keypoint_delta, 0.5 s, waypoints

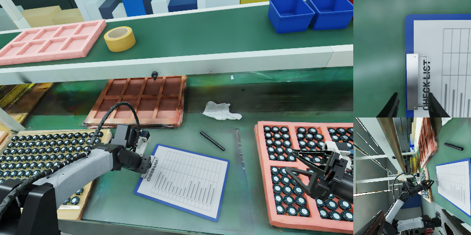R 226 483 231, -75 9 65, 4 100 -9, 77. L -224 660 352, 12 93 34, 94 0 -34, 41. Camera 708, -11 75 65, 99 15 0

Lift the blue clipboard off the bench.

R500486501497487490502496507 L500500500504500498496500502
